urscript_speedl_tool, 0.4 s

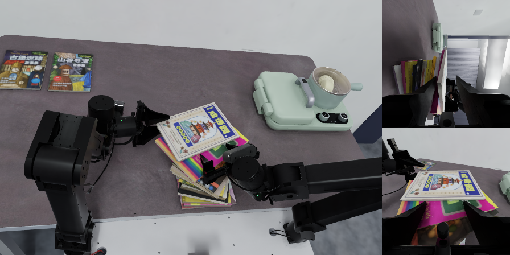R 191 678 471, -46 42 78, 86 0 50, 87. L 43 672 550, 95 6 31, 6 -100 3, 45. Camera 839, 14 77 62, 98 -18 0

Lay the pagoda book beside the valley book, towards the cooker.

speedl(in_tool([0.005, 0.003, -0.001, -0.03, 0.03, 0.01]), a=5) # right
rq_move(0) # right
speedl(in_tool([0.002, -0.006, -0.002, -0.17, -0.02, 0.00]), a=5) # left
rq_move(255) # left
